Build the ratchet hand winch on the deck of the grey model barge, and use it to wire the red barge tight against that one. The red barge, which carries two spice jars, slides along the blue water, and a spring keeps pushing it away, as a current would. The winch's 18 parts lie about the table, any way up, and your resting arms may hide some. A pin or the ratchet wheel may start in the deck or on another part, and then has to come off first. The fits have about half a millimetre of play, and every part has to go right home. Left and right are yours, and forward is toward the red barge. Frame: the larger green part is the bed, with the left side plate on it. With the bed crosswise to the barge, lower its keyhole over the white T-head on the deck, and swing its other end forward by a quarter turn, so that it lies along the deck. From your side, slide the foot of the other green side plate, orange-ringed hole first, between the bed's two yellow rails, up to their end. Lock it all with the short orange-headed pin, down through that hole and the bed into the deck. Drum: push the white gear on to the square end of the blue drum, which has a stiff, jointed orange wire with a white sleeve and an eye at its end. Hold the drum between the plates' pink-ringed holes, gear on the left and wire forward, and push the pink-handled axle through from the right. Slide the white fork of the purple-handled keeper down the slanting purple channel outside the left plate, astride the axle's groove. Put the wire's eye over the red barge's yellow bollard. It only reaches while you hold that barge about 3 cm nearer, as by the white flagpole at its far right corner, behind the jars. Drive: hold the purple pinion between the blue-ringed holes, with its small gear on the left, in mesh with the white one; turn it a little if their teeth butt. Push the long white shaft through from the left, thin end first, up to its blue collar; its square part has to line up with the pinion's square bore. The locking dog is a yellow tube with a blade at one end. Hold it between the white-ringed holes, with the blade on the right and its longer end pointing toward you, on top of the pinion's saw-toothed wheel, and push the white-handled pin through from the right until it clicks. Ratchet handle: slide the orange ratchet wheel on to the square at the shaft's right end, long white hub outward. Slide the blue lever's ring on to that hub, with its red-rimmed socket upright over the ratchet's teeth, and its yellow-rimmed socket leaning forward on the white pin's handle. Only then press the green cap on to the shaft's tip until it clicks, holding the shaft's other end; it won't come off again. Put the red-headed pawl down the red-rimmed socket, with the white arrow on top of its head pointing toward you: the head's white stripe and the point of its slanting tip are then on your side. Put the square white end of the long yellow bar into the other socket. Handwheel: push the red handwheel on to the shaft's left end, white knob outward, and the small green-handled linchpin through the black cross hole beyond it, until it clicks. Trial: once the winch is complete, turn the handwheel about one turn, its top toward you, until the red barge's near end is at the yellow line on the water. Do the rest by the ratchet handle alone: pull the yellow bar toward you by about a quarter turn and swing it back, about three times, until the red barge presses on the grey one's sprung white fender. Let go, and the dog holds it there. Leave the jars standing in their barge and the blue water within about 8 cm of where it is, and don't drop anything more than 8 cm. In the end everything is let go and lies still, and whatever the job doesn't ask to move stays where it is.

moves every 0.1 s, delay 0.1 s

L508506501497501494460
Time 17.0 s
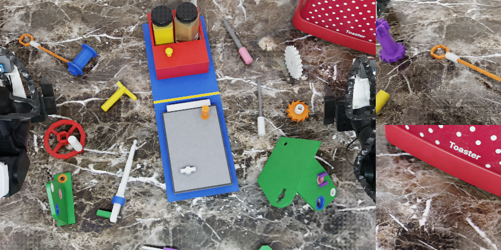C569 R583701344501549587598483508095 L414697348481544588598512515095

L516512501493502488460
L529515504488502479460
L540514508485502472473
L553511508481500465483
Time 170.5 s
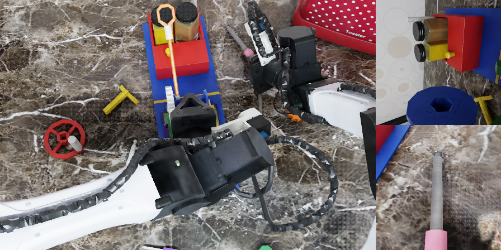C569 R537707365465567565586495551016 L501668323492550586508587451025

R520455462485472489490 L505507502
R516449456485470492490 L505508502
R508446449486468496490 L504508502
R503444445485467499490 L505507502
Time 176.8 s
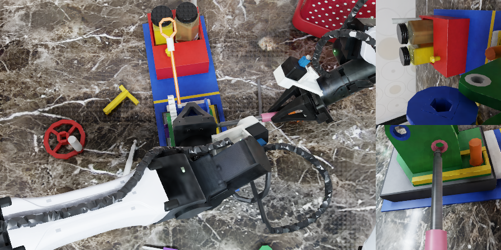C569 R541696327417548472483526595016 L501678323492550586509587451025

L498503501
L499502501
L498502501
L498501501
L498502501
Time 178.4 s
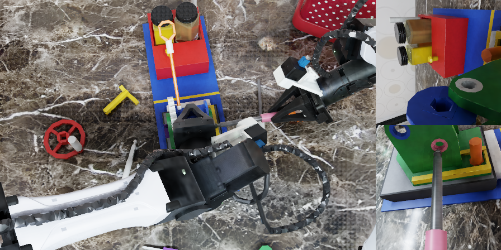C569 R541696327417548472483526595016 L501680323492549587510587452025

L505525501
L505527500
L504527500
L503526500
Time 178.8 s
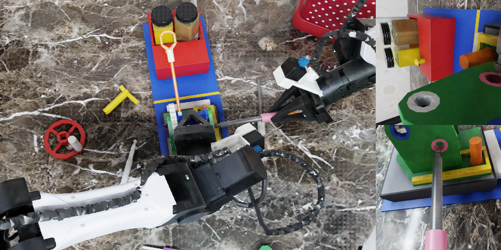C569 R541696327417548472483526595016 L501688324491548587509587452025

L503521499
L502517499499501499500
L501513499
L501511499
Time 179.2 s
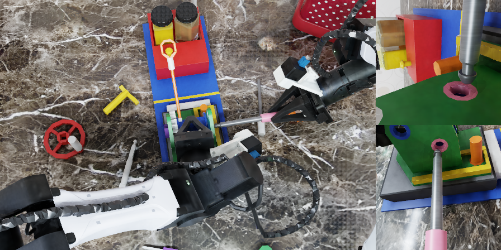C569 R541696327417548472483526595016 L501695324491548587510588453025

L501508499
L501507499
L501505499
L500504499
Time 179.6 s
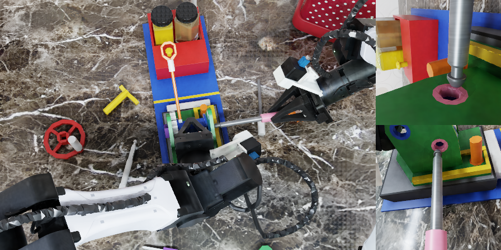C569 R541696327417548472483526595016 L501696324492548587510588453025

L500504499
L501504499
L501503499
L500503499
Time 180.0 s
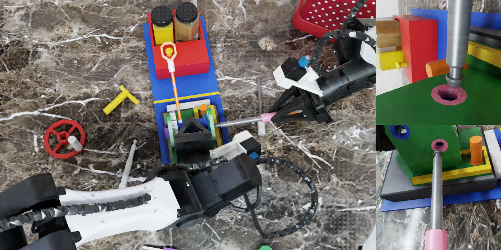C569 R541696327417548472483526595016 L501696324492548587510588453025

L500503499
L501503499
L500503499
L500502499
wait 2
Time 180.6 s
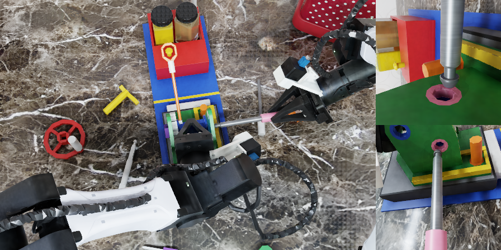C569 R541696327417548471483526595016 L501697323492549587510587452025

hold
R499500501
R498500501
R496500501500500501490
R496500501
R497500501
R498500501
R498500502
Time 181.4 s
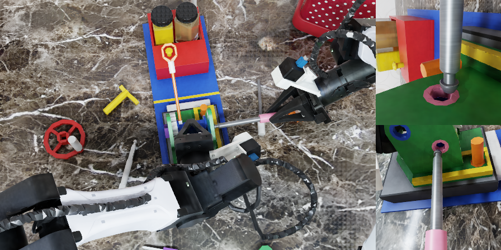C569 R541696327417548471482526595016 L501697323492549587509587452025

R498500501
R498500501
hold
hold
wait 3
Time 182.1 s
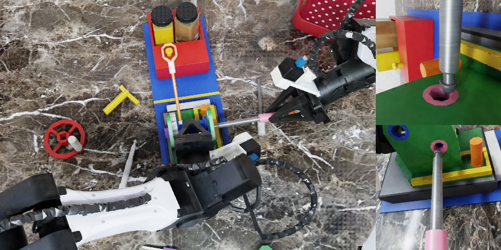C569 R540696327417548471482526595016 L501697323492549587509587452025

hold
hold
hold
hold
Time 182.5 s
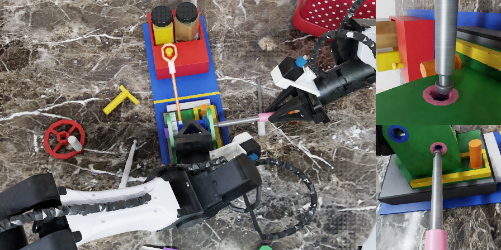C569 R540696327417547472482526595016 L501697323492549587509587452025

R500500501
R500499501
R499499501
R498499501
R497499501
R496499501
R496500501
R496500501
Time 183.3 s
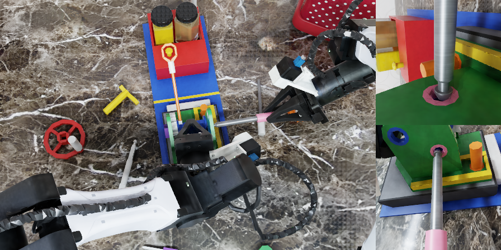C569 R539696327417547471482527595016 L501697323492549587510587452025

R497500500
R497500500
R497500500
R497500500
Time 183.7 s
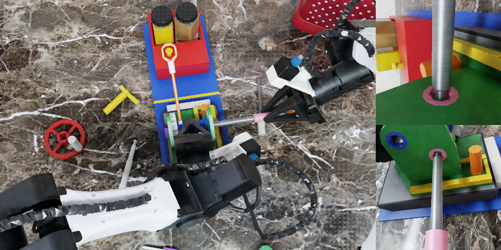C569 R538696327416546471482527595016 L501697323492549587510587452025

R496500500
R495499500
R494499500
R493498499503499499490
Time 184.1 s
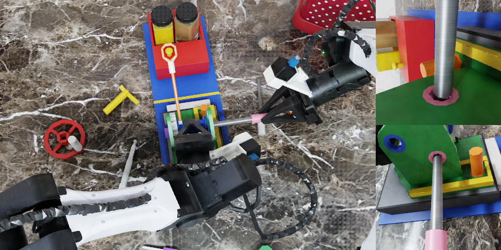C569 R537696327416545471483529594016 L501697323492549587510587452025

R494498500503498499490
R494498500503498500490
R494498500503498500490
R494498500503498500490
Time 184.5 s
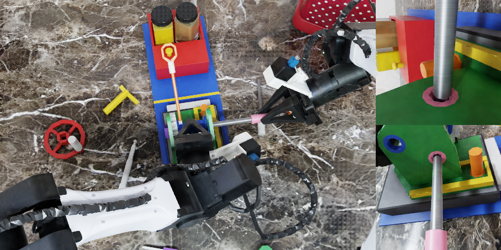C569 R536696326416546471484529594016 L501697323492549587510587452025

R494498500503498500490
R494498500503498500490
R494499500503498500490
R495499500503498500490
R495499500503498500490
R495499500503498500490
R495499500503498500490
R495499500503498500490
R495499500503498500490
R489499500503499500490
R484499501
R477499500
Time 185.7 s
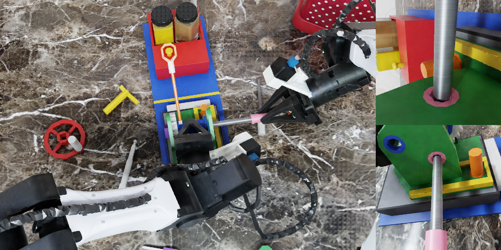C569 R536696326416546472484528595016 L501697323492549587510587452025

R471499499503499502490
R465500499503498503490
R460501499503498505490
R473499499501500503490
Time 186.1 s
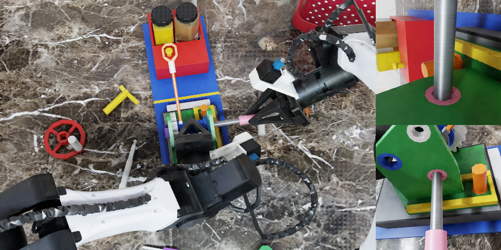C569 R529696325417547471482526595016 L501697323492549587510587452025

R480498499
R481498499
R482498498501500502490
R487498499
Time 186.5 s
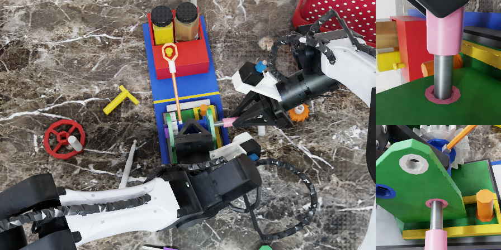C569 R522696324416546471482527595016 L501697323492549587509587452025

R490498499
R491498499
R491498499
R488498499502499502490
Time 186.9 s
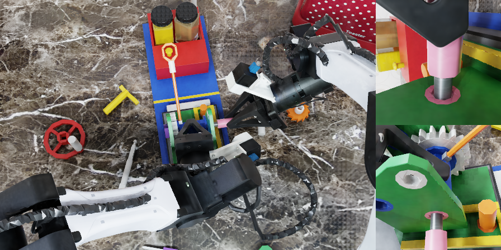C569 R520696324416547471482527595016 L501697323492549587509587452025

R487498499502499502490
R489498498
R490498497
R493498498
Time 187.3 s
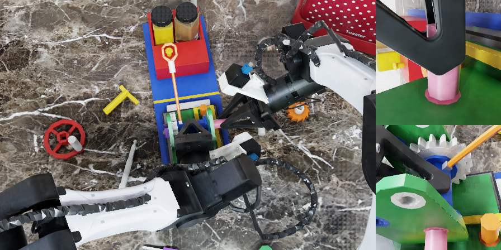C569 R517696323416547471482527595016 L501697323492549587509587452025

R494498498
R494498499
R494498498
R494498499
R494498498
R494498498
R494498498
R494498499
R494498499
R494498498
R494498498
R494498499
R497500499500499501528 L500500500499500501500
R500502500500500500528
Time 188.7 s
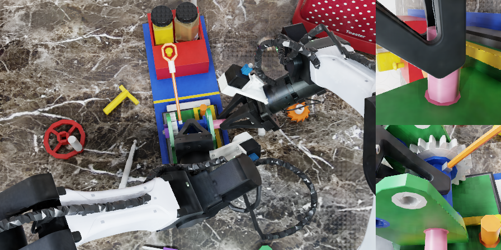C569 R517696323416547472482526595018 L501697323492549587510587452025

R502501500500500500523
R509502504
R514500505499502499500
R517498505
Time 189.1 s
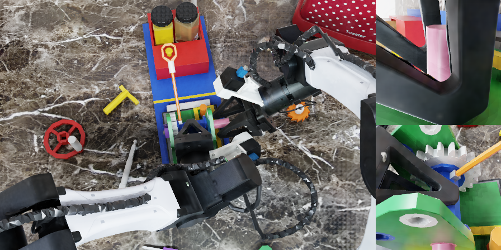C569 R515695322417546470480526594043 L501697323492549587510587451025

R523494507
R526490510500501499500
R528479514503501499500
R529471516505501499500
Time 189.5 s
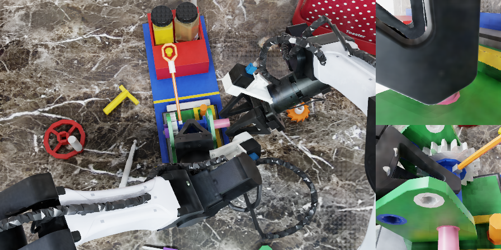C569 R519692323416545470481527594043 L501697323492550586510587451025

R529456516510501499500
R529442516515501499500
R528427513518501498500
R528418509520502498500
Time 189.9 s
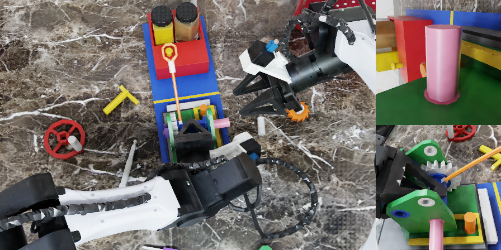C569 R524679329415546476481517597043 L501697323492550586509586451025

R516425511513504496500
R505437513505506495500
R484475527494508494500
R469509539485510493500
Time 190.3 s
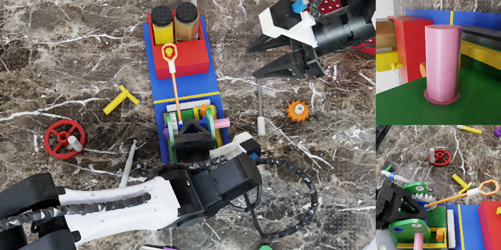C569 R526652334413548488484497599043 L501697323492550586509586451025

R468552546483511494500
R477576553489512494500
R499582549498515495500
R512580547507516496500
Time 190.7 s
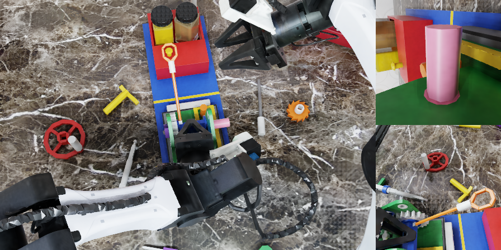C569 R514663341414548483489515598043 L501697323492550586509586451025

R517572547511518497500
R519561552515520498500
R514541567518523501500
R510528577519525503500
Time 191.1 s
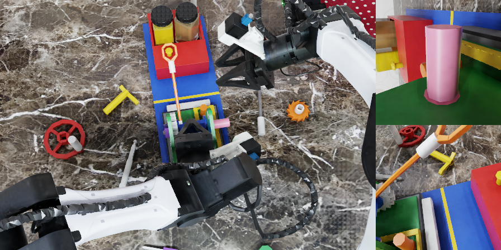C569 R515688346413549494503517598043 L501697323492550586509587451025

R503513588518526506500
R500507592516526508500
R499499588514525510500
R498488584514523512500
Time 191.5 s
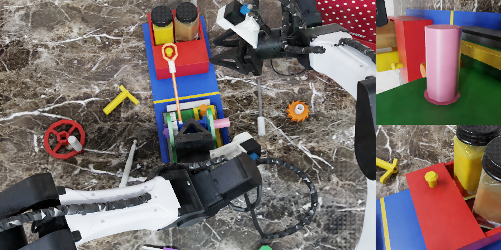C569 R513695364411543515521509597043 L501697323492550586509587451025

R500479574515520512500
R500477564514517511500
R504482546511513508500
R506488533509511504500
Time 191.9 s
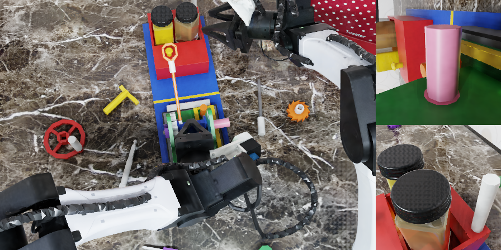C569 R510693380410532530533505594043 L501697323492550586509587451025

R509492525508509502500
R510495523507508500500
R511497521507507500500
R511499520506507499500
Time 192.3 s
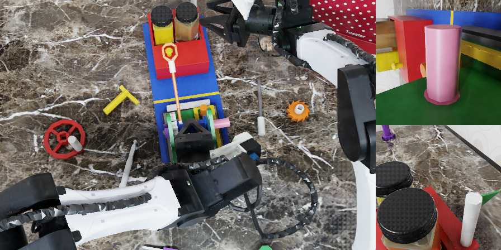C569 R509691383410528533536505593043 L501697323492550586509587451025

R510499518506506499500
R508498513504505499500
R507498509503503500500
R506498505
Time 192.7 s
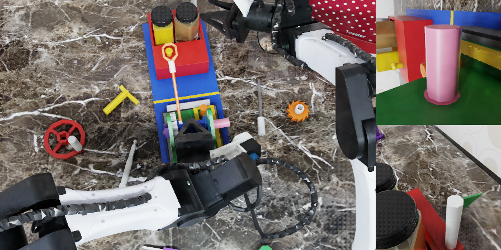C569 R510691386412528538540501592043 L501697323492550586509587451025

R503499502
hold
R499501499
R499501498
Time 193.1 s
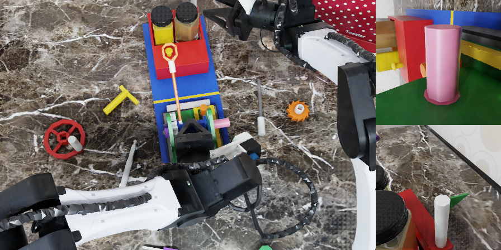C569 R512690387412527540541499591043 L501697323492550586509587451025

R499501498
R499501498
R499501498
R499501498
R499501498
R499501498
R499501498
R498501502500500501500
R497501505500501502500
R497501505
R498500503501500501500
R499497503
R500495503
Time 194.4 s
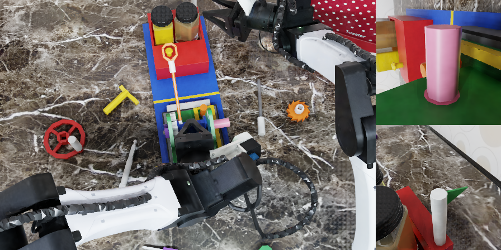C569 R512692388412527540542502591043 L501697323492550586509587451025

R499495502
R499496502
R499496502
R499496502
R499497501
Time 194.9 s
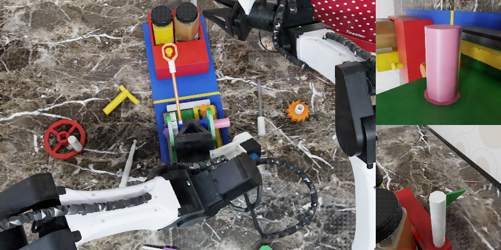C569 R512691388412527540542501591043 L501697323492550586509587451025

R500498501
hold
hold
hold
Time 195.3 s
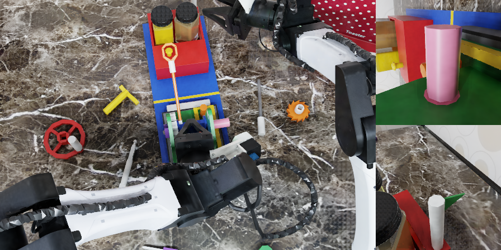C569 R511691389412526540542500591043 L501697323492550586509587451025

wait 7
L500501500
L500502499
L499503499497500500500
L499505498494501500500
L499506497489501500500
L498507496484501499500
L499506496481501498500
L499506496479501497500
L499504497482501496500
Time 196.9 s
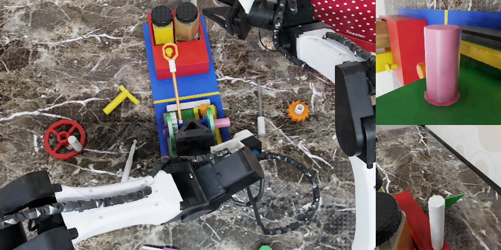C569 R511691389412526540542500591043 L501697323491557582509582444025

L500501499485501495500
L500501499489501495500
L500501499491501496500
L500501499493501496500
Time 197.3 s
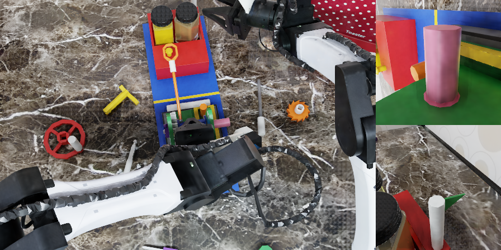C569 R511691389412526540542500591043 L501697323492564576510577437025

L500501499493501497500
L500501499494500497500
L500500499494500497500
L500501499495500497500
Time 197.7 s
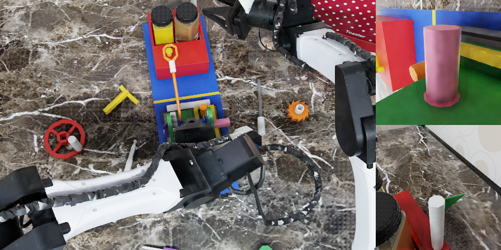C569 R511691389412526540542500591043 L501697323492566575511575435025

L500501499497500498500
hold
hold
hold
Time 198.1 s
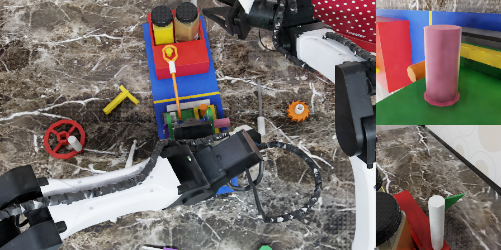C569 R511691389412526540542500591043 L501698323494568573512573433025

hold
R497498502501500502483
R495497504503500504483
R492499505504501506491
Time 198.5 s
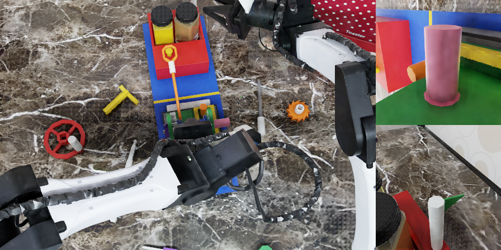C569 R511691389412525540542499591031 L501698323494568573512573433025

R489501505503501507500
R484504505501500506500
R480505506500500505500
R480502507500500503500
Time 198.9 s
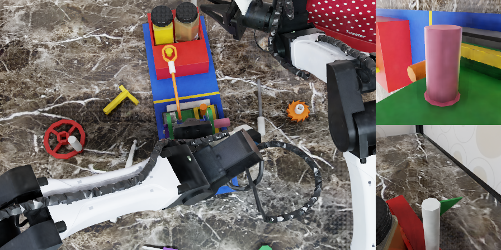C569 R509693391411520541542499591026 L501698323494568573512573433025

R481500507
R485498507
R489498507
R494500505498503501500
